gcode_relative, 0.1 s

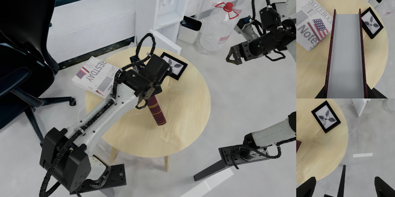R 318 -275 286, 40 12 -91, 26 -97 -2, 94. L 261 91 215, 50 -20 -84, 11 -95 30, 42. Camera -136 211 879, 46 -16 -87, -18 -98 8

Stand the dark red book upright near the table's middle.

T1 G91 G1 X0.0 Y0.0 Z0.0 A0.0 B-0.1 C0.0 S94.0
T2 G91 G1 X5.1 Y-12.3 Z1.8 A3.1 B-0.4 C0.6 S0.0
